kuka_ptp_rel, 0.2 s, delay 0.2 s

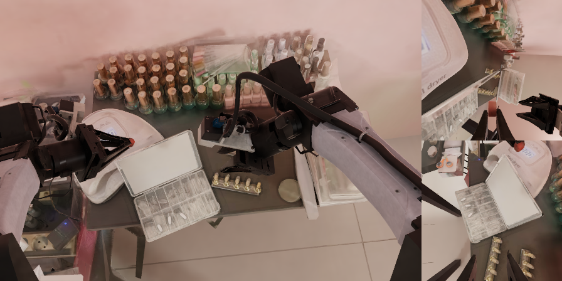R joints 18 101 79 -51 -37 -62, 334 -17 158, 5 65 -76, 100 -7 1, 31. L joints 13 100 64 -30 59 -24, 387 173 147, 40 -78 -48, 16 -46 87, 8. Camera 42 36 823, 45 -4 -89, -9 -100 0

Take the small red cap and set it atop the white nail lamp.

R: PTP_REL {A1 1.03, A2 -0.52, A3 0.60, A4 -1.31, A5 4.59, A6 2.06}
R: GRIP(31.6)
L: PTP_REL {A1 0.91, A2 1.94, A3 0.35, A4 3.65, A5 -0.75, A6 -2.79}
L: GRIP(2.0)
